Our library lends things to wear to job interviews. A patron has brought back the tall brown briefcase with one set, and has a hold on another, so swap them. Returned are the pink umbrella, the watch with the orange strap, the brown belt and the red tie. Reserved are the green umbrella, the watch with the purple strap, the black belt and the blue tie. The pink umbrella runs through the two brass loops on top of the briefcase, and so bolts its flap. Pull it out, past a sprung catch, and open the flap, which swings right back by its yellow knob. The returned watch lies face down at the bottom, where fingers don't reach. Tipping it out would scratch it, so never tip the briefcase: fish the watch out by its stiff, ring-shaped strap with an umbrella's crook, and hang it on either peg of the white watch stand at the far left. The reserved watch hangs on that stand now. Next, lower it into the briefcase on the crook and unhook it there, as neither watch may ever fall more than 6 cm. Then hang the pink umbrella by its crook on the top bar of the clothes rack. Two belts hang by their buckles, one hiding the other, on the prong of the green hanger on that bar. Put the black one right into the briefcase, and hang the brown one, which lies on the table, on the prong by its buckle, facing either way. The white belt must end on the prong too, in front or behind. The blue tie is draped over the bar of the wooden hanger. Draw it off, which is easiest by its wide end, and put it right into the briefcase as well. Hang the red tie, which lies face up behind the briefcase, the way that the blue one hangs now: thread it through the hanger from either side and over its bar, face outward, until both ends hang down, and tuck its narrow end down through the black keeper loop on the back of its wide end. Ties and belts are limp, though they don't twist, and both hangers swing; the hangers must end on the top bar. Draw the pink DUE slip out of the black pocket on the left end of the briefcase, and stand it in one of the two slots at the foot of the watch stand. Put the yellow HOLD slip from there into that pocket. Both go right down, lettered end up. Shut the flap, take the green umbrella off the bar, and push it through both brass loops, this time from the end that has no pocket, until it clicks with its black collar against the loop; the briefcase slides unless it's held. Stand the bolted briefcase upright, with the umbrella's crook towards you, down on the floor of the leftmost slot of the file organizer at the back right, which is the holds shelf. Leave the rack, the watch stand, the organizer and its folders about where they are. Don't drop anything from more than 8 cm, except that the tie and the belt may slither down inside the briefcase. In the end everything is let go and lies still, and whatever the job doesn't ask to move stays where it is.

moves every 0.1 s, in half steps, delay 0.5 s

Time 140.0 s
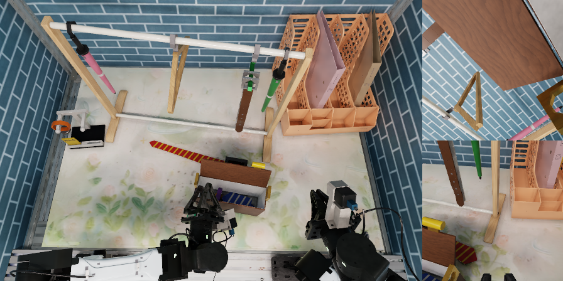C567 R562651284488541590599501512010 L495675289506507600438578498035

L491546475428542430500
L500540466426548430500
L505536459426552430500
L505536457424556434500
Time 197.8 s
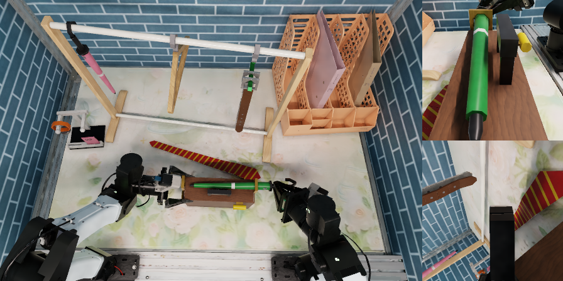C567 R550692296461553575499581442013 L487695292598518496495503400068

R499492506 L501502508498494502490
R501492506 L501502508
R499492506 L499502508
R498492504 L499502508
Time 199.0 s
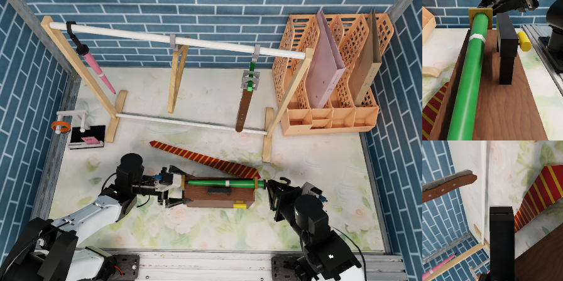C567 R546692297464554576499581442013 L487695292598519497497500400068

R498492502 L498504504
R498492502 L498504504
R480494498501488508490 L508492499504502498490
R459494495500478516490 L515482494509508495490
R453494493500472518490 L517480494509510495490
R449492492502470518490 L517480494509510495490
R438476485504466522490 L517480494509510493490
R425460480507464525490 L517480494509510493490
R423454479509462527490 L510486499507506495490
R417448479511460529490 L502492504504502498490
R415446479511460529490 L498502504500500500490
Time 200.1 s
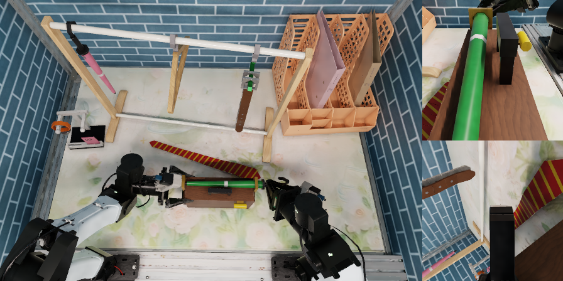C567 R545693297461554574499580441013 L487695292598519497497500400068

R415446479511462529490 L495510507498496502490
R422450487511470525490 L494512505496496504490
R429456496511478523490 L494514503496496504490
R441474495504484518490 L494512505496496504490
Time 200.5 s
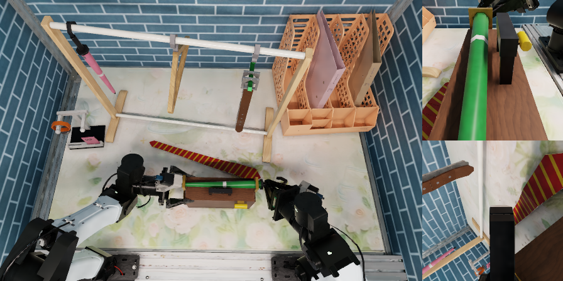C567 R544693297460554574499580440013 L487695292598520497497500400068

R451490494499488512490 L495514507496496504490
R459496493499490512490 L497514506496496504490
R465502492497490510490 L495514507496496504490
R475510495495494509490 L495514507496496504490
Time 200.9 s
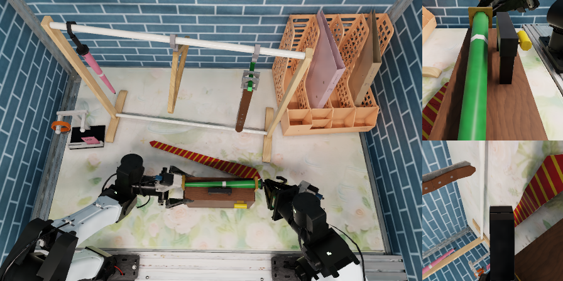C567 R543692297461554575500581441013 L487695292598519497497500400068

R485516496495498507490 L495514507496496504490
R483510496497496508490 L499508506498498502490
R481504496499494510490 L501500506502500500490
R481504496499494510490 L501500506
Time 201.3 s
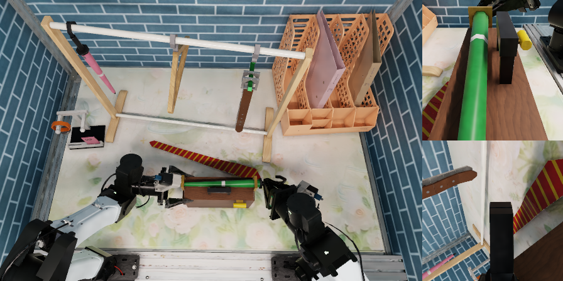C567 R543692298465555576500581442013 L486695292598520498498500400068

R481506496499494510490 L501500506
R481504496499494510490 L500502504
R481504496499494510490 L500502504
R481506496499494510490 L500502504
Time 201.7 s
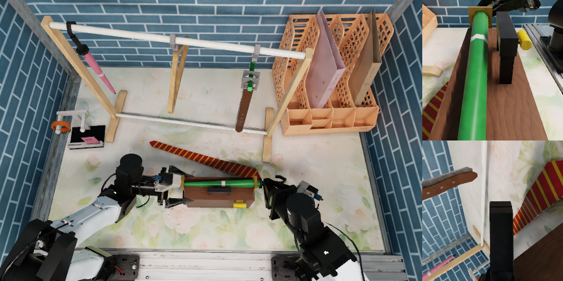C567 R543692298466555576500581442012 L487695292598520498498500400068

R481504496499494510490 L500502504
R481504496499494510490 L500502504
R481504496499494510490 L500502504
R481506496499494510490 L500502504
R481504496499494510490 L500502504
R481504496499494508490 L500502504
R481504496499494510490 L500502504
R481504496499494510490 L500502504
R494508497498500502490 L500502504
R504510500496508496490 L500502504
R504508500495508494490 L500502504
R504506500495508494490 L500502504
R482494498498496504490 L506492501504504498490
R462478498506486513490 L512482497507510493490
R459476497506484515490 L514482496507510493490
R453472497506482515490 L515482494507510493490
R449472494506480517490 L510488499506508495490
R439466493506476519490 L506494499504504498490
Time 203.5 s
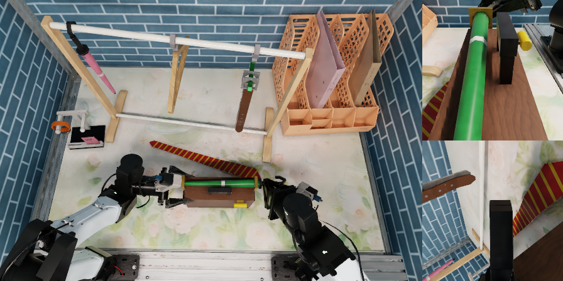C567 R543693298468556576499580440012 L487695292598520498498500400068

R432462490508474521490 L498504504500500500490
R426460488507472523490 L489516507494494505490
R434466487506472521490 L491516507496496504490
R440470489506472519490 L493514505496496504490
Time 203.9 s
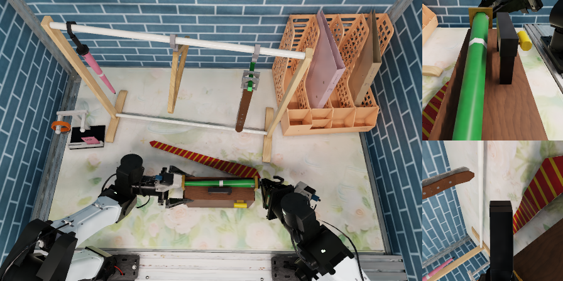C567 R542693298467556576499580440013 L487695292598520498498500400068

R467486492505484509490 L496506504500498502490
R493500495502494502490 L500500504502502500490
R492500497 L498500504
R490502499500496500490 L498500504
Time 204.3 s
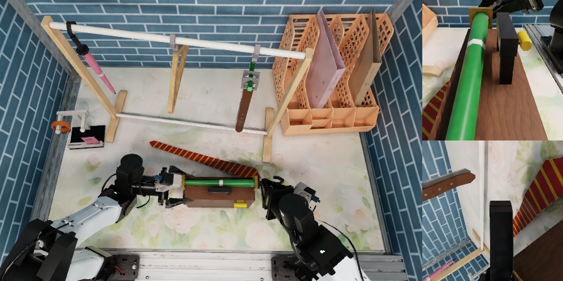C567 R542692298469556577499580441013 L487695292598520498498500400068

R490502499 L498502504
R490502499 L498500504
R492500499 L498502504
R492498499 L498500504
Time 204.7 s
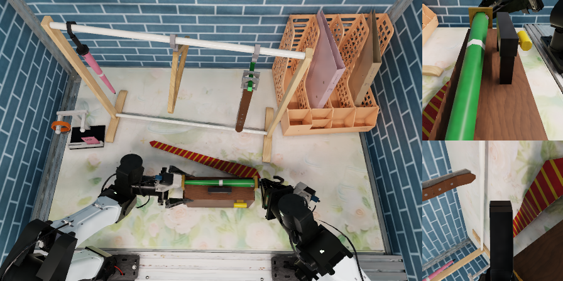C567 R541692298469556577499580441013 L487695292598520498498500400068

R490498499 L498500504
R492500499 L498500504
R492498499 L498500504
R492498499 L498500504
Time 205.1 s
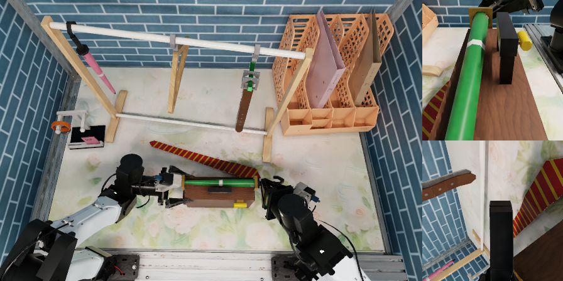C567 R541692298469556577499581441013 L487695292598520498498500400068

R492498499 L498502504
R492498499 L498502504
R492498499 L498500504
R492498499 L498500504
R492498499 L498502504
R492498499502496504528 L498500504502502500524
R492498499500496504528 L498500504502502500524
R498500500500498502521 L500500504502502498520
R510512501 L506474483509516489500
R512510503498504496500 L508464481512518485500
R512510503498504496500 L508464481512518485500
R524504481495506493500 L489460473510524485500
R536498460493506489500 L472458463508528485500
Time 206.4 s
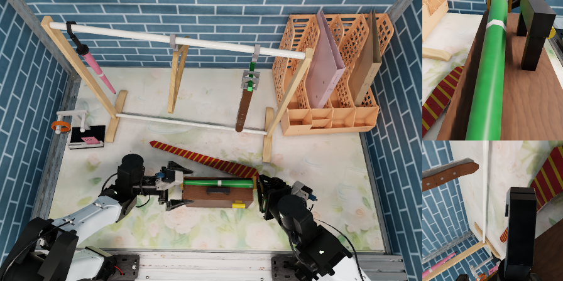C567 R539691297465554576499581442039 L486700295596526504506495400091

R532474446506490481500 L441458456501524488500
R532448446519478476500 L424460448495522489500
R517446458538456465500 L415454447487512491469
R504458467549438456500 L415450445479504490468
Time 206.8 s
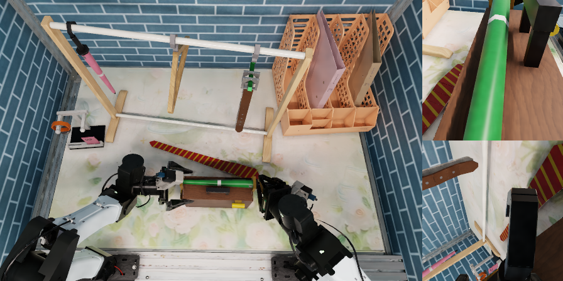C567 R539691297464554576499581441039 L486700295596526505506496400091

R499474476559428449500 L409444442475484497484
R496476478567424448500 L403438443478468502500
R492474485569422448500 L401424443482458502500
R487466489571422450500 L404416451486452502500
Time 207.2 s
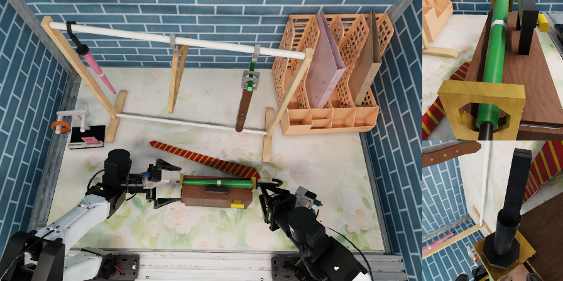C567 R539684289455549575506585448039 L475696296596526507506501400083

R489470493569424452500 L417418459488456499500
R491468491567426454500 L430426466492460497500
R495464491569428456500 L458440471495474491500
R499468490567428456500 L477452476497484488500
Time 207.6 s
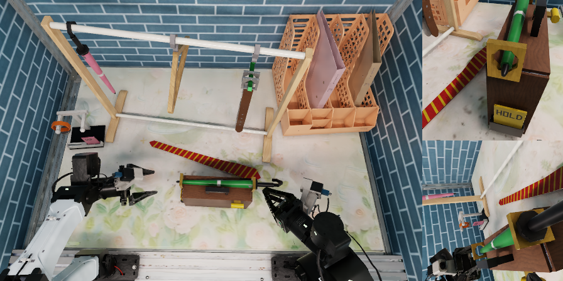C567 R539677288440538570534592480039 L456689296591534524525501403060

R501478488563430457500 L506468479496498482500
R501484488561432457500 L520478484496506478500
R498486482560432459500 L526480485497508476500
R498486480558432459500 L527478487499508478500
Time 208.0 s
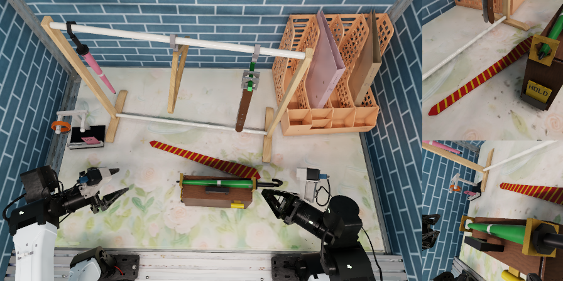C567 R538673289425534557553582522039 L438678295575541552554507416060

R496492482557430455500 L526476485499508478500
R496500482555430453500 L526478485499508478500
R490504487549434456500 L526480485499508478500
R485506490544440461500 L526478485499508478500
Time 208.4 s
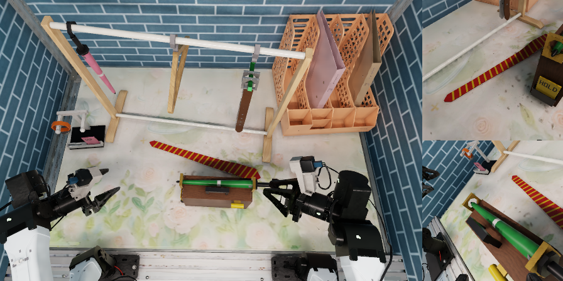C567 R536666291414535537551553568039 L434676294571542557560507420060

R474534499539450469500 L525480487499508478500
R462558506536460478500 L521480490500508480500
R449570494519474494500 L517482492502506484500
R440572485505484509500 L513484494503504488500
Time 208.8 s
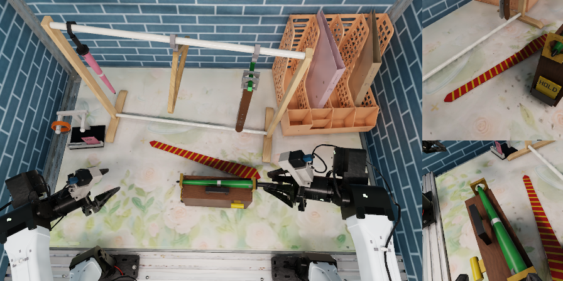C567 R534662293411541521533524591039 L434676294571542556560507420060

R458568483493494505500 L508488497503504494500
R474550487488500501500 L504496500
R492524499492504497500
R500516498489506495500
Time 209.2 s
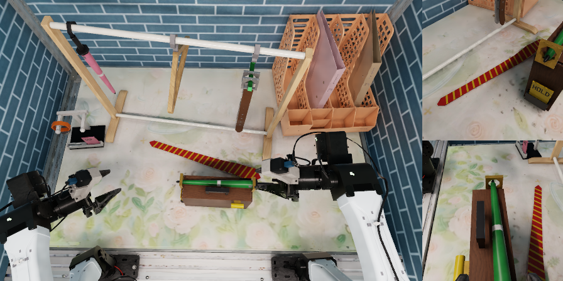C567 R526664293411546507507498600039 L435675293574539555559503419060

R506512495489506495500
R507514491487506493500
R507514489487504493500
R507512489487504493500
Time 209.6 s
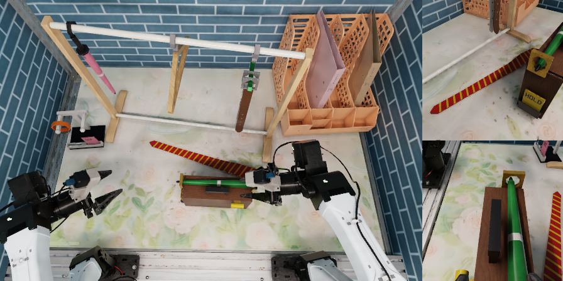C567 R519674290410543500499497600039 L437673292577535554557500418060

R507512489487504493500
R507512491489504493500
R506510495493504495500
R504508498495502494500
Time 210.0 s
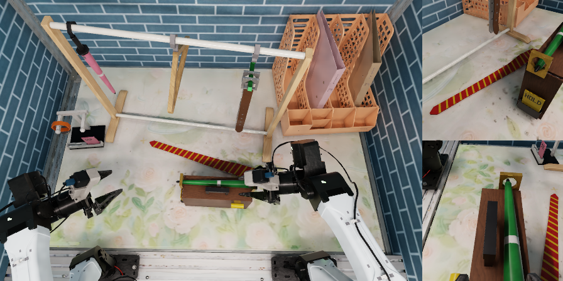C567 R518674291409542501499496600039 L437673292577535554557500418060

R504506500
R502502502
R500500504
R499498506
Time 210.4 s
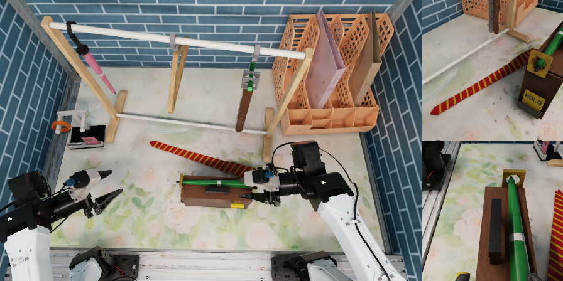C567 R519675290410543500500501600039 L437673292577535554557501418060

R499498506
R499498506
R498496504
R498496504
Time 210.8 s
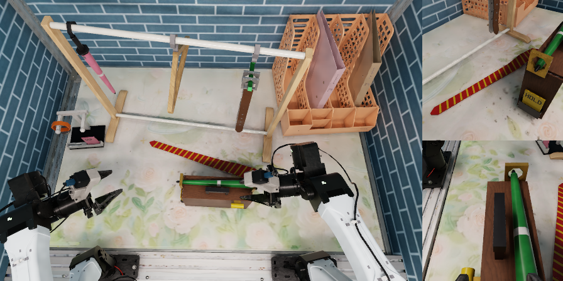C567 R519676289411545499501503600039 L437673292577535554557501418060

R498496504
R498496504
R500498504
R500498502
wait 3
R487498514506506499500
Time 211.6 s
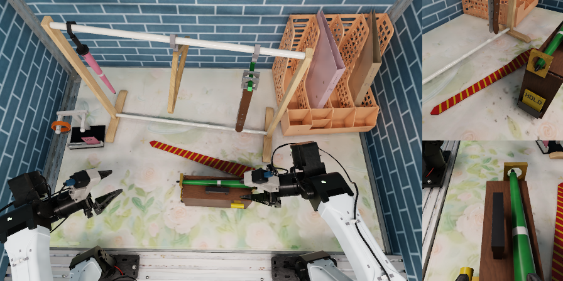C567 R519676289411545499501503600039 L437673292577535554557501418060

R475500527510514499500
R457506527510516499500
R448514522506518501500
R443532515498516500500
R443544515494514499500
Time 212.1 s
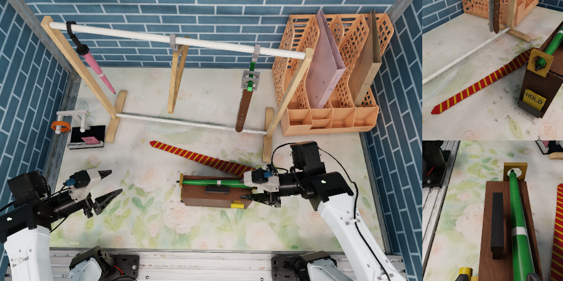C567 R519676290411545500501502600039 L437673292576536554557501418060

R452534501494508499500
R463524492494502501500
R481512494
R492510499
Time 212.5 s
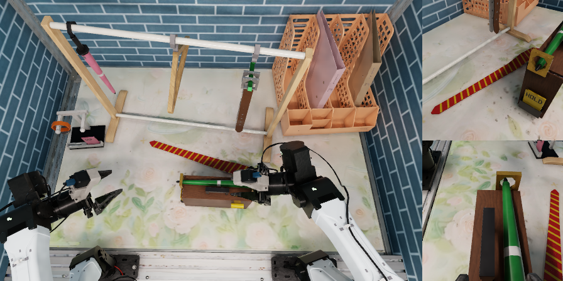C567 R512677291411545504503498600039 L437673292576536554557501418060

R500512502496506500500
R502514500496504498500
R502516498496504498461
R502516498496504498461
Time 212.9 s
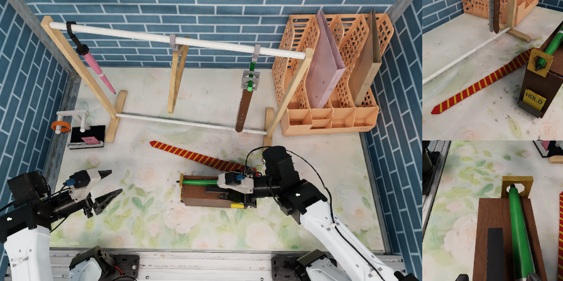C567 R504681290411546503503500600039 L437673292576536554557501418060

R502512498496504498484
R502512500500502498489
R502512500500502498489
R502512500500502498489
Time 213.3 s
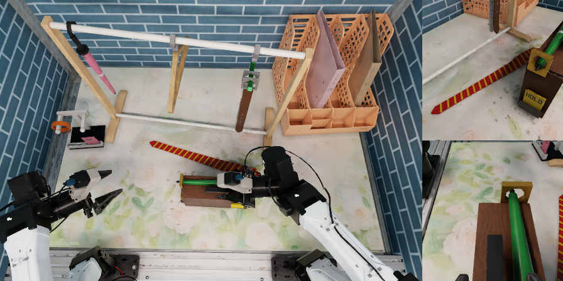C567 R503681290411545503504500600017 L437673292576536554557501418060

R504500498486500498490
R508488497473500497490
R510474497472500497490
R507462495473500497490
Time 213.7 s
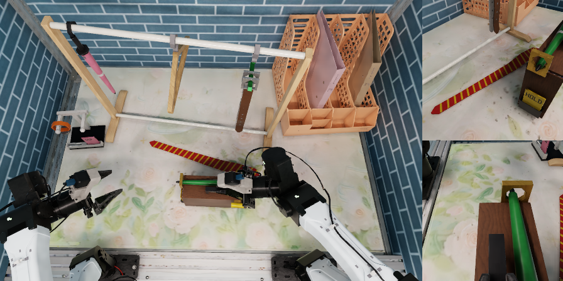C567 R503681290410544504504501600012 L437673292576536554557501418060

R511436489484500498490
R510406485494498503490
R506388485501496508490
R501372490510496513490
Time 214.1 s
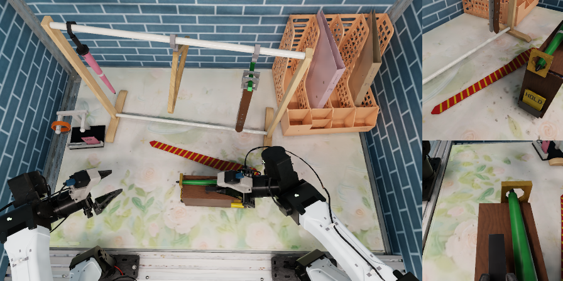C567 R503680291410544501504506600012 L437673292576536554557501418060

R492382501516494516490
R481392512522494520490
R479400512525492523490
R479406510523492524490
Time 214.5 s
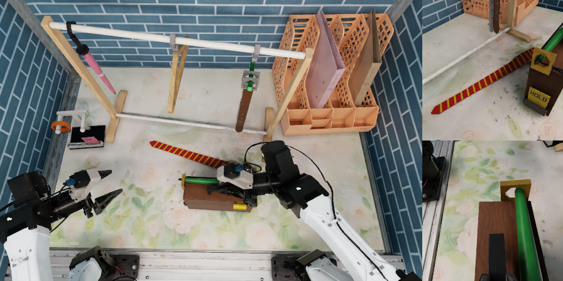C567 R505678290413550499507515599012 L437673292576536554557501418060

R481408510523490526490
R479406508523490526490
R479404508523490528490
R477404509523490528490
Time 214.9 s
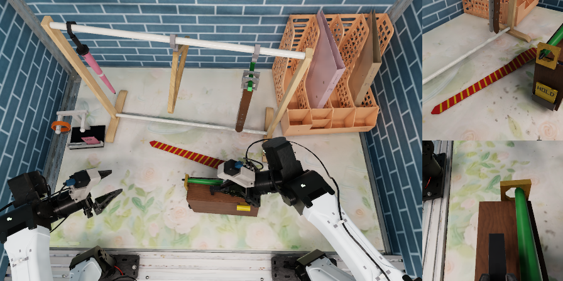C567 R506675290416555499511518598012 L437673292576536554557501418060

R479410506523488528490
R480424500519488524490
R485442494512488521490
R491460489508490515490
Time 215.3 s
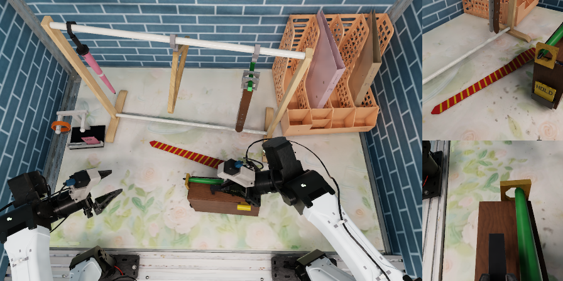C567 R506675290417556500512518598012 L437673292576536554557501418060

R495476489503492510490
R497488492503496506490
R498496498
hold
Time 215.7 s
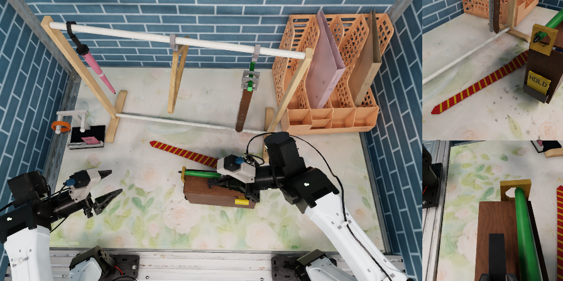C567 R505667292414551502510512599012 L437673292576536554557501418060

hold
R500504504
R500504502
R500504502
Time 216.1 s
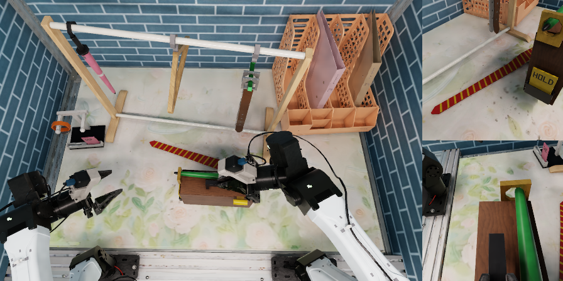C567 R504663291411546500505511599012 L437673292576536554557501418060

R500504502
R502504502
R502504502
R500504500
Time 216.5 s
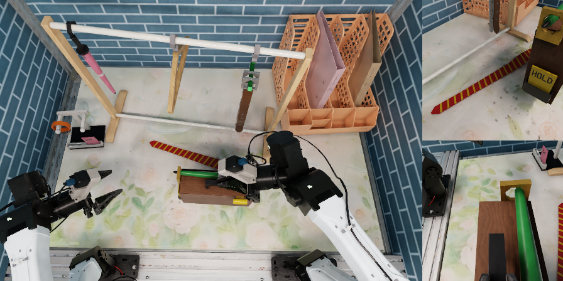C567 R504663291411545500505509599012 L437673292576536554557501418060

R524504497500506498490
R548502495500512496490
R578484495500522498490
R596474491496526498490
R602476492492530499490
R602482492490530499490
R598480495490530499490
R596474497492530501490
R598470509492532501490
R597472517490534503490
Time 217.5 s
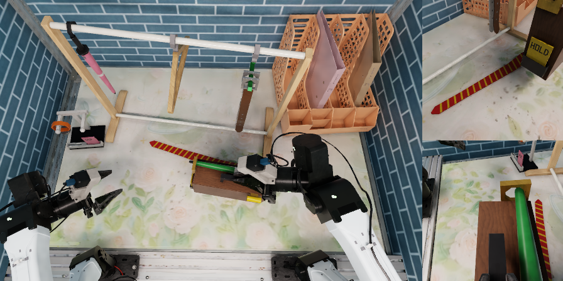C567 R518656293412543518522504598012 L437673292576536554557501418060

R597476519490540503490
R597480519490544503490
R595482525492550503490
R594478534494556503490
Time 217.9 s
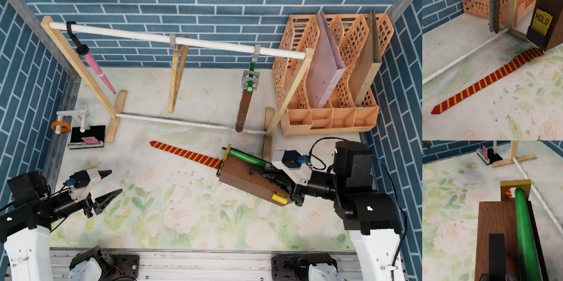C567 R534652296418544535541504591012 L437673292576536554557501418060

R589490538493560505490
R590498544493564505490
R586502549494566505490
R585508555496570504490
